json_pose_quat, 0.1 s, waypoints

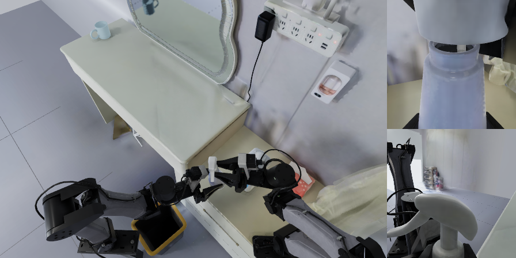R 173 -59 289, 11 98 15, 99 -12 5, 29. L 180 -65 195, 38 -92 -3, -92 -39 3, 56. Camera -117 -2 932, 56 2 -83, 3 -100 0
{"right": {"position": [0.173, -0.059, 0.289], "rotation": [0.493, -0.475, -0.447, -0.577], "gripper": 0.029}, "left": {"position": [0.180, -0.065, 0.195], "rotation": [0.396, 0.603, -0.387, 0.574], "gripper": 0.056}}

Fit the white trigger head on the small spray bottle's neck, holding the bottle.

{"right": {"position": [0.176, -0.061, 0.288], "rotation": [0.482, -0.461, -0.448, -0.596], "gripper": 0.023}, "left": {"position": [0.181, -0.066, 0.193], "rotation": [0.393, 0.605, -0.387, 0.574], "gripper": 0.040}}
